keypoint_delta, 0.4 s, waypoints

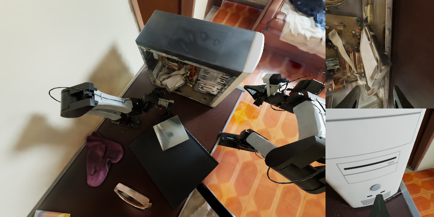R 352 531 259, -69 30 66, 70 1 72, 0. L -64 655 315, 53 46 71, -21 88 -42, 49. Camera 713, -11 95 30, 99 11 0

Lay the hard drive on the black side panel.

R500500500 L505512495507492502518498486
